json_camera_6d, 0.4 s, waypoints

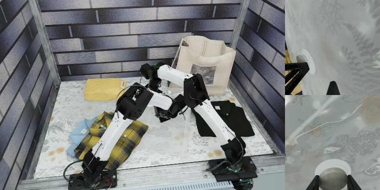R 44 35 1272, -13 69 71, -81 -49 33, 39. L 80 94 1236, -35 4 94, 29 96 6, 0. Camera 874, 0 -77 -64
{"right": {"position": [0.044, 0.035, 1.272], "rotation": [-0.578, 0.533, -0.618, -0.806, -0.491, 0.330], "gripper": 0.039}, "left": {"position": [0.080, 0.094, 1.236], "rotation": [0.892, -0.291, 0.346, 0.288, 0.956, 0.063], "gripper": 0.000}}

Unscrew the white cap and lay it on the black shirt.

{"right": {"position": [0.050, 0.014, 1.253], "rotation": [-0.525, 0.588, -0.615, -0.843, -0.461, 0.279], "gripper": 0.032}, "left": {"position": [0.080, 0.111, 1.244], "rotation": [0.896, -0.274, 0.350, 0.290, 0.957, 0.007], "gripper": 0.000}}
